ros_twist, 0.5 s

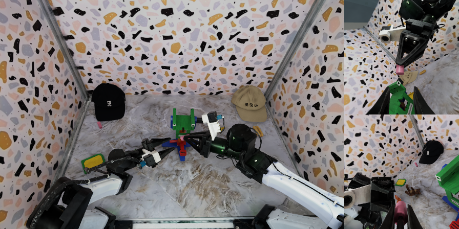R 241 -9 296, 41 90 -16, 75 -44 -49, 15. L 230 59 269, 28 -92 26, -65 -38 -65, 32. Camera -139 70 867, 65 -3 -76, -2 -100 3

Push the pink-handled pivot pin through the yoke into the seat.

right_twist: {linear: {x: 0.001, y: -0.001, z: -0.002}, angular: {x: -0.01, y: 0.01, z: -0.01}}
right_gripper: {position: 0.000}
left_twist: {linear: {x: 0.014, y: -0.049, z: 0.020}, angular: {x: 0.02, y: 0.00, z: 0.03}}
left_gripper: {position: 0.031}
